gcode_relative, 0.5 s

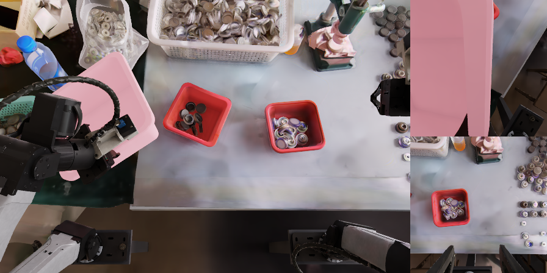R 276 -352 310, 44 0 -90, 1 -100 0, 52. L 190 210 223, 29 -34 -89, -86 -51 -8, 9. Camera -2 9 863, 34 0 -94, 0 -100 -1

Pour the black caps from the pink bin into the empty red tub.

T2 G91 G1 X-13.8 Y23.7 Z-63.4 A10.8 B-3.8 C-3.5 S0.0
